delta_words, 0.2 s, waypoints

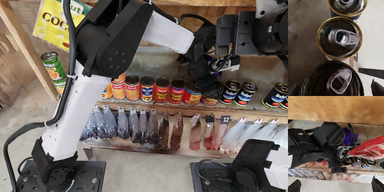R 194 177 317, 3 57 82, 100 -4 -1, 92. L 248 431 435, 63 77 1, 4 -2 -100, 92. Camera 494, 0 74 67, 100 0 0

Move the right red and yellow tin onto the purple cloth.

R right 0 L right 6 down 11 away 3 tipaway 1 ccw 1
